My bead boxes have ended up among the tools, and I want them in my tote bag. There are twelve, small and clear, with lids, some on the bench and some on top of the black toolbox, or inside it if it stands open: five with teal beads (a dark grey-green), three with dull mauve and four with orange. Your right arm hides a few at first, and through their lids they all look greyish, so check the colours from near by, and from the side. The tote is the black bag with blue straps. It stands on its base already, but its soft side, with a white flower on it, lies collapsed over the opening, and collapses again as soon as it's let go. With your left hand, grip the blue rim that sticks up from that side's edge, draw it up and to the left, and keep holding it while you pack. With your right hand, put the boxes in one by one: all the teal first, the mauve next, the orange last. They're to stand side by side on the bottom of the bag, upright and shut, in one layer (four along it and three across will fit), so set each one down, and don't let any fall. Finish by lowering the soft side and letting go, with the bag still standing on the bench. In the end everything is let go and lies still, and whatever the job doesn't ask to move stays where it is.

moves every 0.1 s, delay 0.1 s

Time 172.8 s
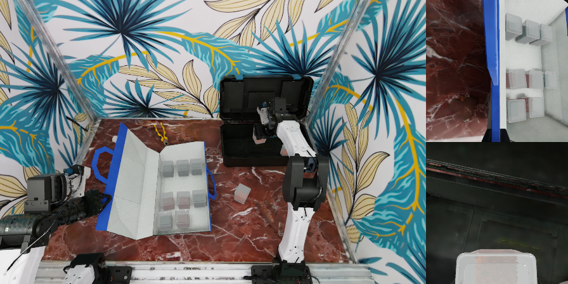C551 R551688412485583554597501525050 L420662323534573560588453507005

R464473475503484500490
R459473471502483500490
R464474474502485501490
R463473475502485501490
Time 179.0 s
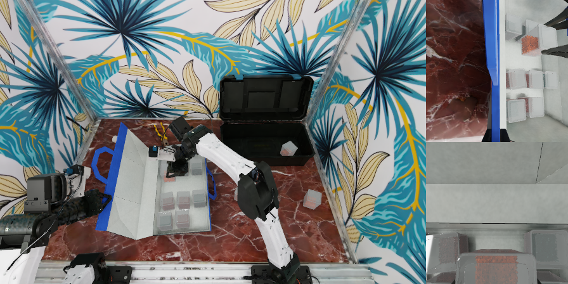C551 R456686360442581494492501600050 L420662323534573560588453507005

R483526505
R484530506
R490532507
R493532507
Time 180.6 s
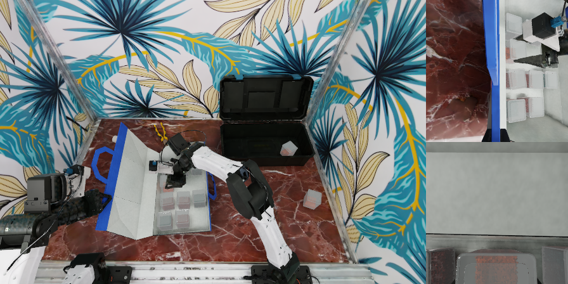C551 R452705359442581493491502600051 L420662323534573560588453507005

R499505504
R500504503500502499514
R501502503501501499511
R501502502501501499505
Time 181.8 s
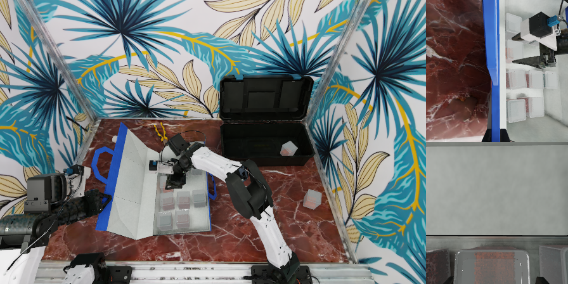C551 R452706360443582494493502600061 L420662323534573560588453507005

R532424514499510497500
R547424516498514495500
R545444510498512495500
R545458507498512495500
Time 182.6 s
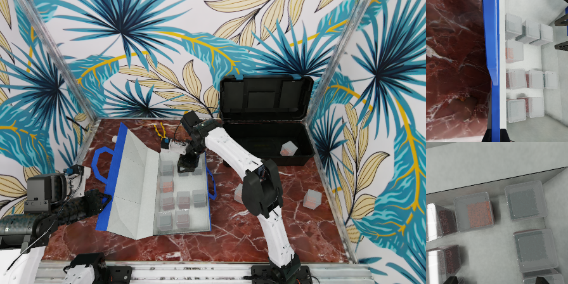C551 R470685368451587500512507599061 L420662323534573560588453507005

R544473509502511498515
R548476508501512498508
R540480506500509498500
R541486506500509498500
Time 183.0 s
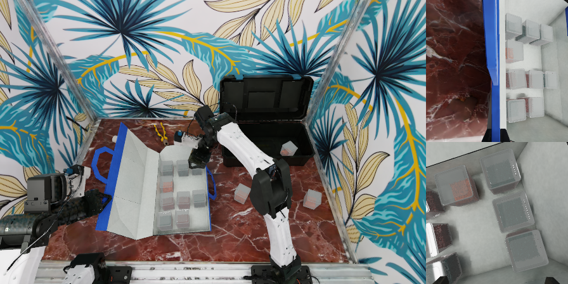C551 R482682372454589505523506597076 L420662323534573560588453507005

R542490505500509497500
R547491506500511497500
R540487506502509498500
R540487507502509499500
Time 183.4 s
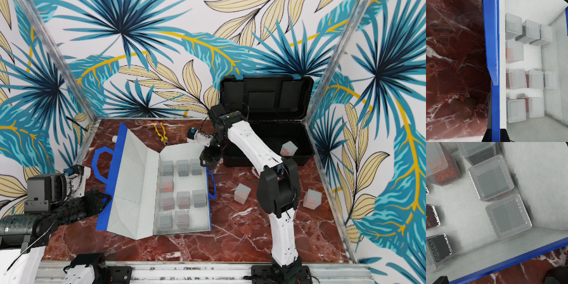C551 R494684375459591507533508594076 L420662323534573560588453507005

R540489507502509499500
R544492509502510498500
R537490508503508499500
R538490509504508499500
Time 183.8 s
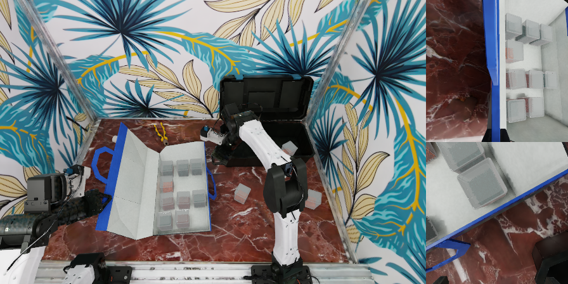C551 R506687378463592509543509590076 L420662323534573560588453507005

R538489509504508498500
R543490511504509498500
R537488510504507498500
R538489508504507498500
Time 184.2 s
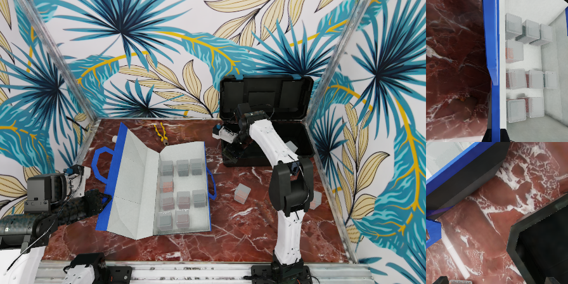C551 R517689382467594512552508585076 L420662323534573560588453507005

R539490508503506498500
R544491509503507498500
R537490507503506498500
R538491507502506497500
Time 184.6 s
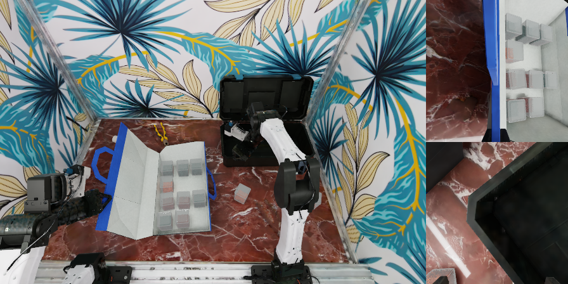C551 R529689385470594515560506580076 L420662323534573560588453507005

R538491508502506497500
R543492510501506497500
R537492509501505497500
R539494509500505497500
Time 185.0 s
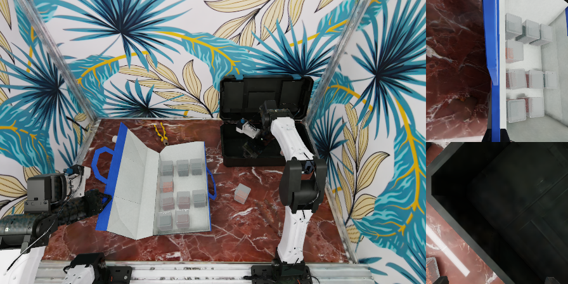C551 R541689389474595519567503574076 L420662323534573560588453507005

R539494506499505497500
R543492508499506498500
R537492506499505498500
R538492505498505498500
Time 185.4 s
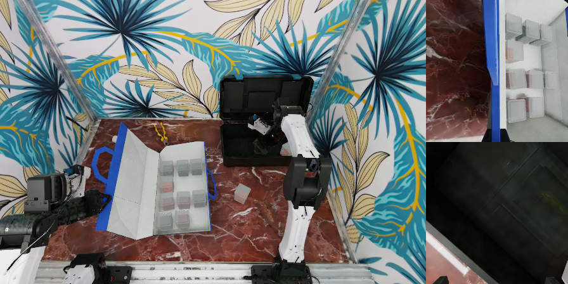C551 R553688393478595521573502569076 L420662323534573560588453507005

R538493505498504498500
R542492507498505498500
R536493503498504498500
R537498502497505498500
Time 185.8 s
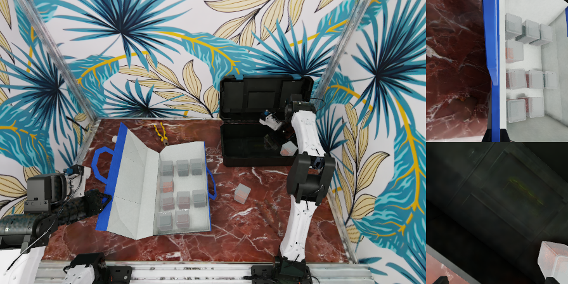C551 R565687397481596523577500563076 L420662323534573560588453507005

R536501503496505498500
R539504507497506497500
R534504504497506498500
R529507500496505498500
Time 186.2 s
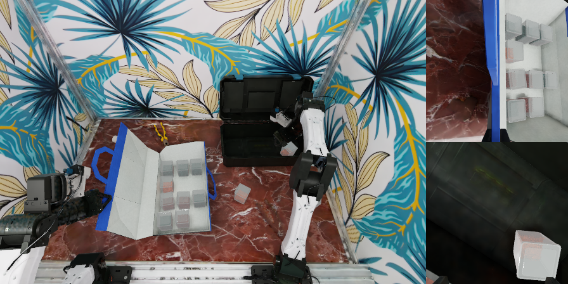C551 R576689401485596523582499557076 L420662323534573560588453507005

R522506500497504499500
R519506502498504499500
R518506500498504499500
R517504499498504499500
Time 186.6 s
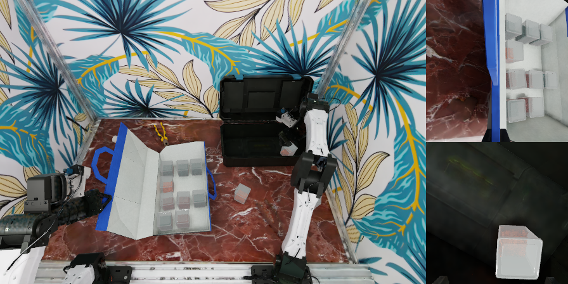C551 R582692403488597522584498554076 L420662323534573560588453507005

R515502499498504499500
R513500499499503499500
R511501498498503500500
R511501496498503500500
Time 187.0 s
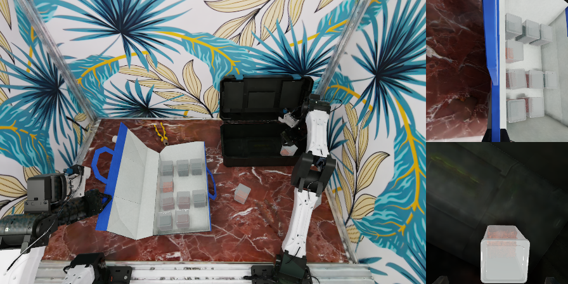C551 R586695405490597522585497552076 L420662323534573560588453507005

R512501498498504500500
R510501495498503500500
R508499495498503500500
R505498492498502501500
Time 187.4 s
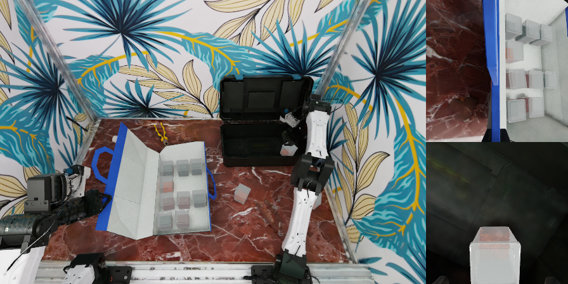C551 R588696407491597522586497550076 L420662323534573560588453507005

R505496493
R505496494
R505495495
R504494495
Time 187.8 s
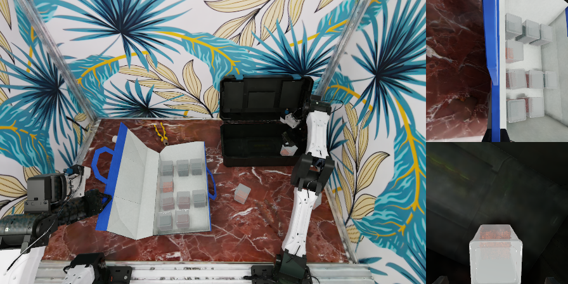C551 R588697406491597521587497550076 L420662323534573560588453507005

R502494496
R499494497
R498494499
R498494500
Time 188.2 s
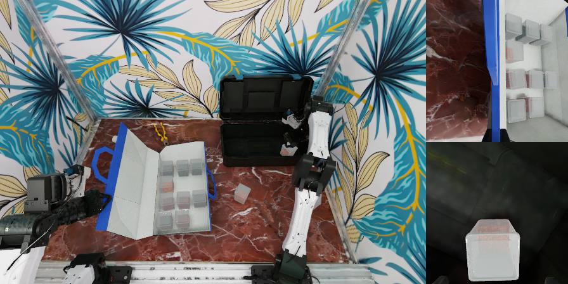C551 R589697405491598520587498549076 L420662323534573560588453507005

R498494500
R498494501
R499494501
R499495501
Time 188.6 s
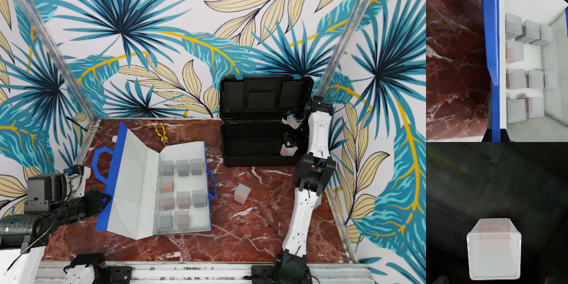C551 R589697404491598520587499549076 L420662323534573560588453507005

R498496501
R499498501
R499500502
R499502503
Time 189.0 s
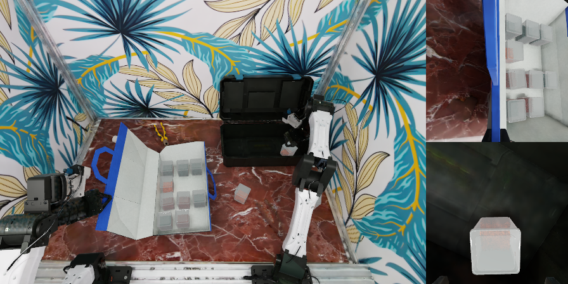C551 R589695404491597520587498549076 L420662323534573560588453507005

R500502502
R500502502
R500502502
R500502502
R500502501
R500502501
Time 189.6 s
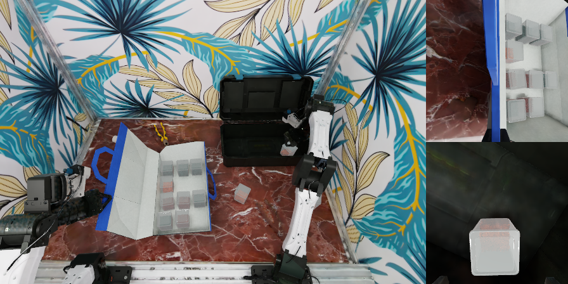C551 R589695405491597521587498549076 L420662323534573560588453507005

R500505500
R500505499
R500505499
R500508501498500500507
R500512502498499500507
R499520502497499500500
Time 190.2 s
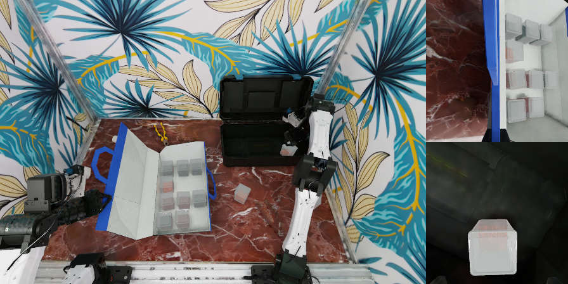C551 R589694405491597522587497549079 L420662323534573560588453507005

R498527499494499501500
R498531502495499501500
R499529506497499500500
R498528504
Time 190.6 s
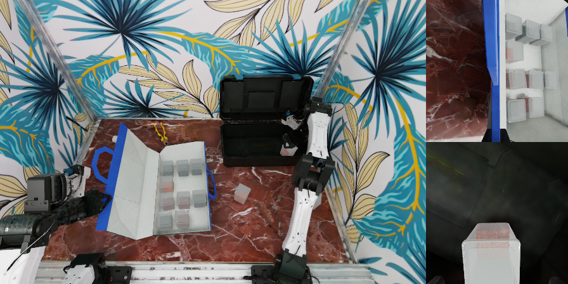C551 R589699405490598519587499549082 L420662323534573560588453507005

R497528502497499500500
R496524500497499500500
R497508504
R497507502
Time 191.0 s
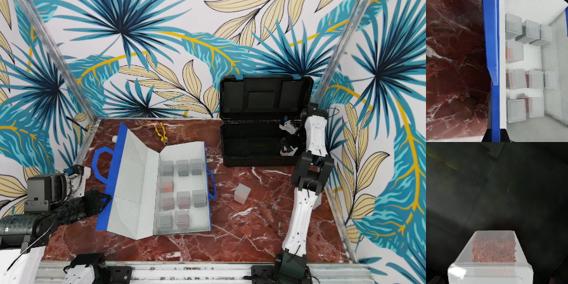C551 R589708405489598515587502549082 L420662323534573560588453507005

R497504500
R498494502502499499484
R499487503503499498484
R499487502503499498491
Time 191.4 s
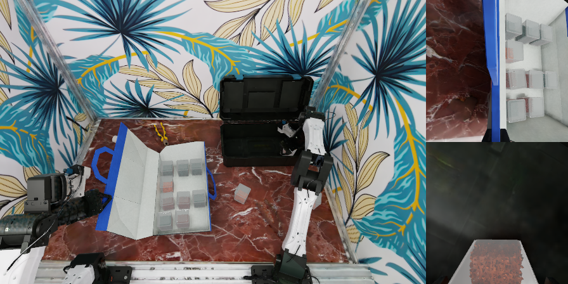C551 R588713405488598513587504549071 L420662323534573560588453507005

R499487502503499498500
R499487502502499498500
R499488501
R499490500501499499474
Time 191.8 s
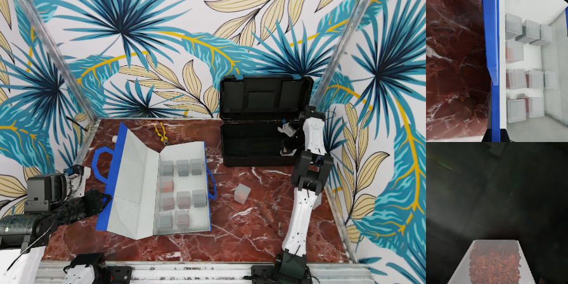C551 R588712406489598515587503549067 L420662323534573560588453507005

R500493499501500499474
R501495498500500499486
R501498498499500499491
R501501499499500500491
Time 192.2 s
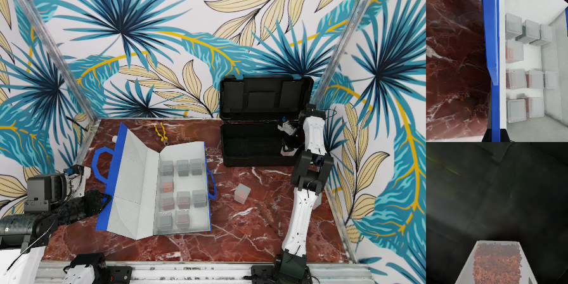C551 R588710406489598516587501550050 L420662323534573560588453507005

R501502500500500500491
R501493501
R501485501501500500490
R501463501506497498490
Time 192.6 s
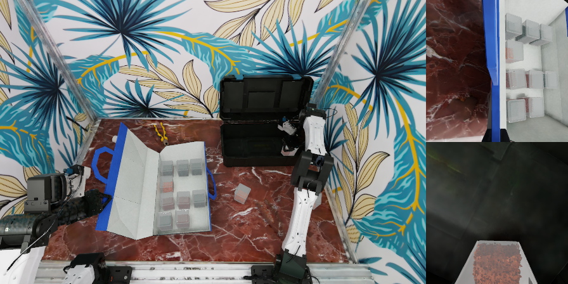C551 R588707406490598517587501550050 L420662323534573560588453507005

R500454499509494497490
R495446494511490496490
R492432495516486494490
R481428494519483494490
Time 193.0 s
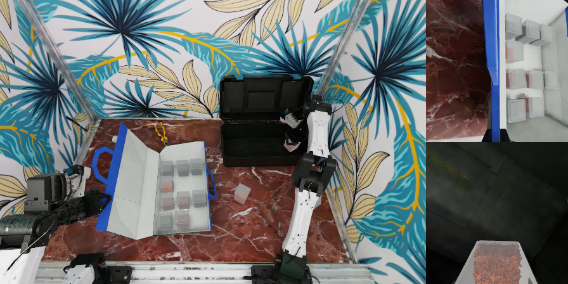C551 R588693405492597524584493554050 L420662323534573560588453507005

R470432495520480494490
R461454495515481497490
R457471498511482499490
R458484498508484500490
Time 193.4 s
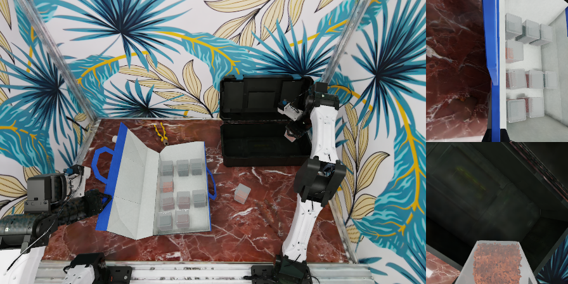C551 R581672401494592538574479564050 L420662323534573560588453507005

R471494501505489501490
R470496499504491501490
R467495497504491501490
R459496493503490502490
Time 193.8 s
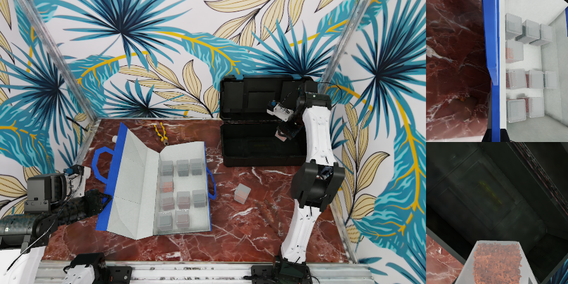C551 R569669398489591539565476573050 L420662323534573560588453507005

R466495496504492502490
R467495497504493502490
R466498496503493502490
R460500493501492502490
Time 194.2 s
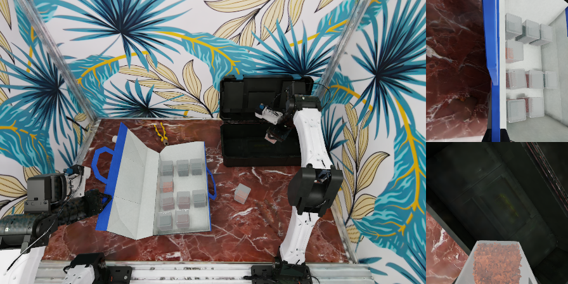C551 R558667394485591538558477578050 L420662323534573560588453507005

R467500496501494502490
R468500495501495502490
R468501492501496502490
R462501489500495502490
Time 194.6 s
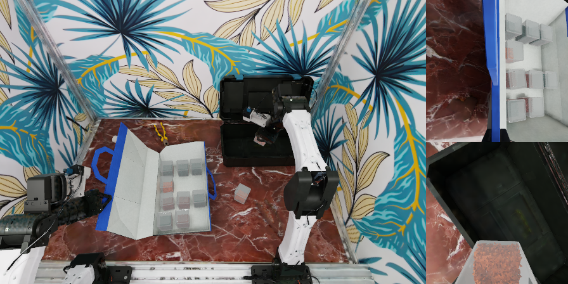C551 R546667390481592536550478584050 L420662323534573560588453507005

R468499494501496502490
R468499495501496501490
R469502493500496501490
R464503490499496501490
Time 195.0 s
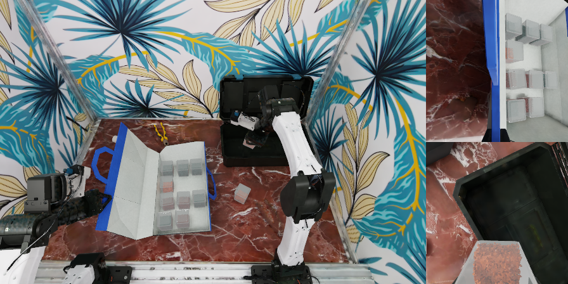C551 R536666386478592534544478587050 L420662323534573560588453507005

R469502492499496501490
R469502491499497501490
R469502490499497501490
R463502487498496501490
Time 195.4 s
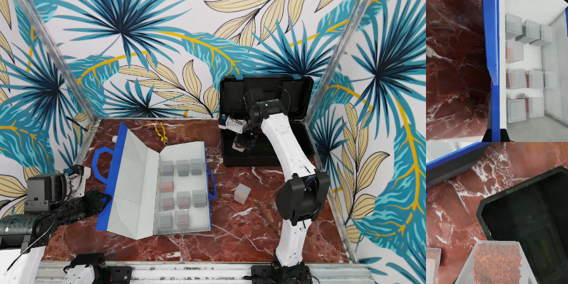C551 R525667383476592531538479590050 L420662323534573560588453507005

R469502489498496501490
R470502490498497501490
R469501491498497501490
R463501490499496501490
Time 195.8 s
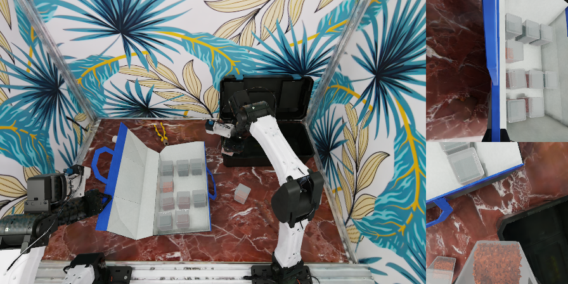C551 R513667378474593527531481593050 L420662323534573560588453507005

R467502493499496501490
R467506494498496501490
R467508495497497500490
R460510494496496500490
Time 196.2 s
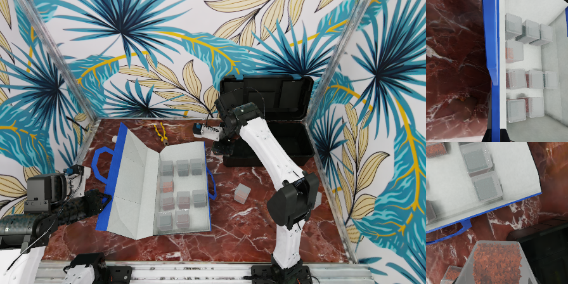C551 R502664373471592526524481595050 L420662323534573560588453507005

R466512495496496500490
R466515494495496499490
R466516494495496499490
R458516492495495499490
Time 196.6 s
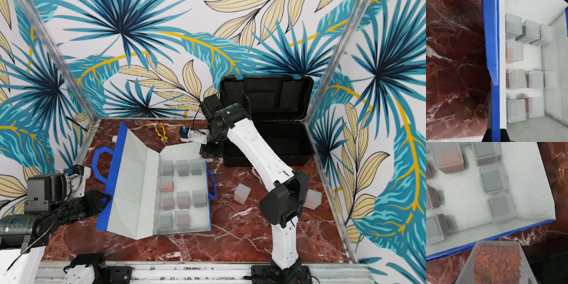C551 R491664369469592522517482597050 L420662323534573560588453507005

R465516493495496499490
R467522492494495497490
R469527493493494496490
R465530493493493495490
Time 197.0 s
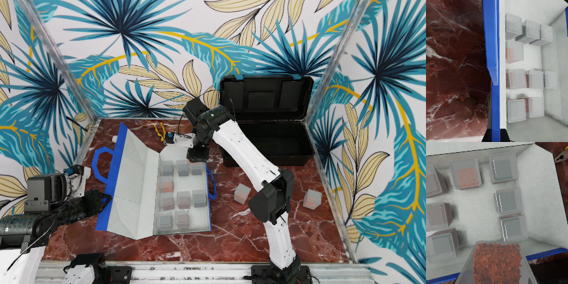C551 R480666365468593518509484598050 L420662323534573560588453507005

R470529492493494495490
R479532494493494495490
R489532497493495494490
R492532500493496495490
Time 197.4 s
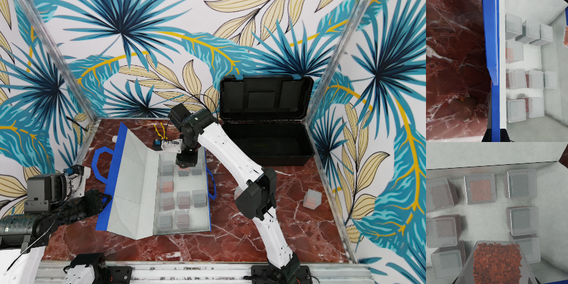C551 R472671362471595511501489599050 L420662323534573560588453507005

R491531500494495495490
R491530498494495496490
R491526498495495496490
R491523498495496497490
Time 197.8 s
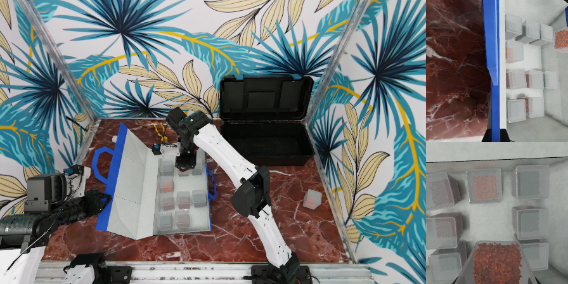C551 R471677362474596507498492600050 L420662323534573560588453507005

R491523498496496497490
R492524498495496497490
R492525498495496497490
R493523499495497497490
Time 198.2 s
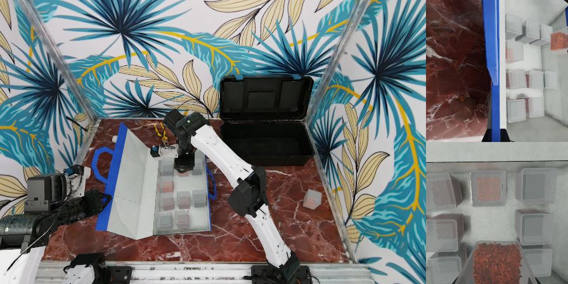C551 R470679362476597505495494600050 L420662323534573560588453507005

R495521499495498498490
R495517499496498499490
R495515499497498499490
R495515499497499499490
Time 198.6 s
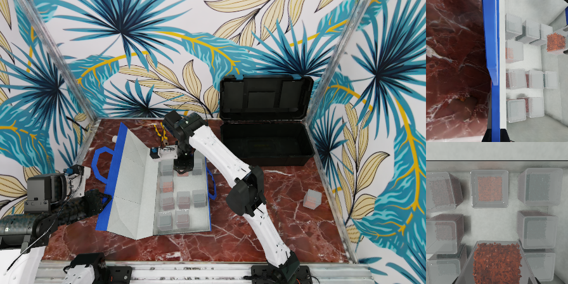C551 R469681362477597504494495600050 L420662323534573560588453507005

R495515499496499499490
R496515499497499499490
R496512499497499499490
R498505499
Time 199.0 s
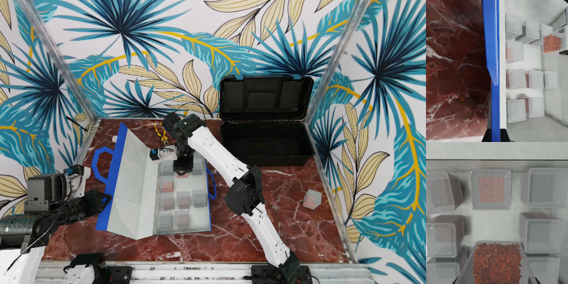C551 R469683362478598502493496600050 L420662323534573560588453507005

R498500499
R499498499
R499497500
R500497500
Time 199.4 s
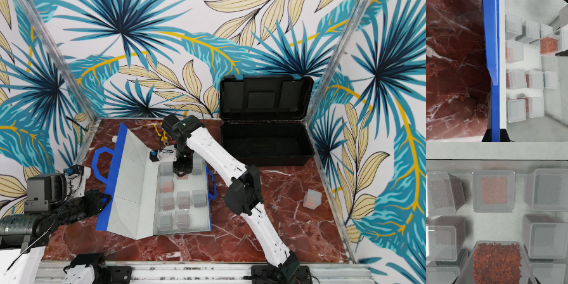C551 R468685362478598500492498600050 L420662323534573560588453507005

R500497500
R500497501
R500497501
R500497500
R501500499
R502502499
R502502499
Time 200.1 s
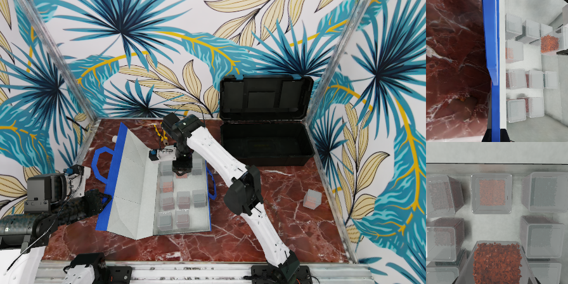C551 R468684362477597501492497600050 L420662323534573560588453507005

R502502499
R502502499
R502502499
R501501499
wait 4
R499504502
R497508504
R496517505
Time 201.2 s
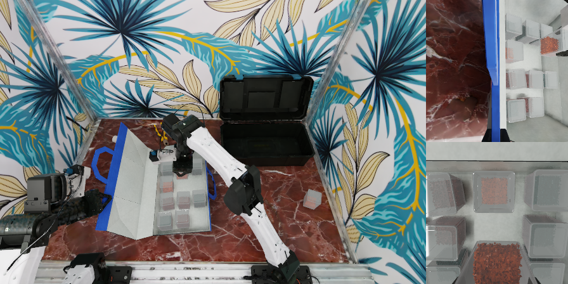C551 R468685361479598500492499600050 L420662323534573560588453507005

R494523507
R494530508501500500490
R493525510503500502490
R493520510504500504490
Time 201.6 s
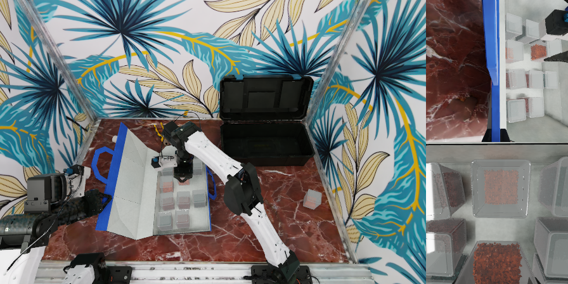C551 R469696361483598495492503600050 L420662323534573560588453507005

R495523508504500503490
R497518507504500504490
R495509509506500505490
R495501509506500506490
